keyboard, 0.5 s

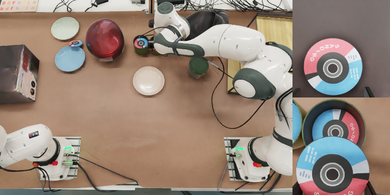R 65 925 625, -1 100 9, 99 0 11, 88. L -918 834 368, 0 100 -1, 99 0 16, 88. Camera 1038, -2 95 32, 100 2 0

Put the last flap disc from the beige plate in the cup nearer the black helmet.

R> x17
